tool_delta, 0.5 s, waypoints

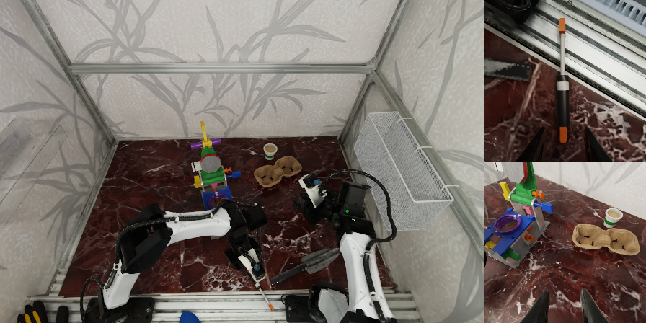R 183 690 405, -56 50 66, 76 0 65, 33. L 20 851 236, 26 87 -42, -85 0 -53, 38. Camera 892, 0 78 63, 100 0 0

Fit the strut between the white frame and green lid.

R500500500500500500501 L498499523501500499499
